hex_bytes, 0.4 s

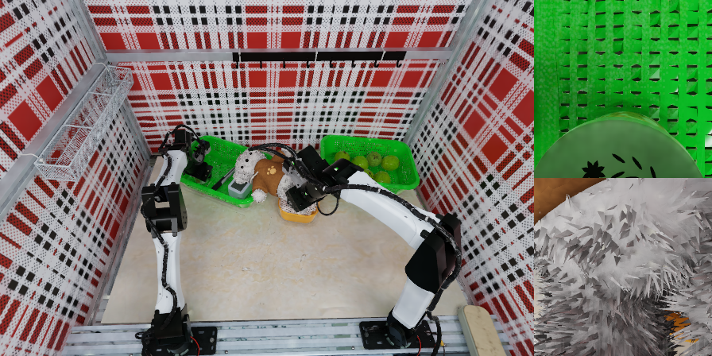R 96 682 500, -25 88 39, 83 -1 55, 52. L -270 834 745, 13 89 44, 91 7 -41, 83. Camera 883, 0 76 65, 100 0 0

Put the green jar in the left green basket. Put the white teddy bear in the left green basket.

8118087FC801815810DF7806AD035B82F91176C1BE
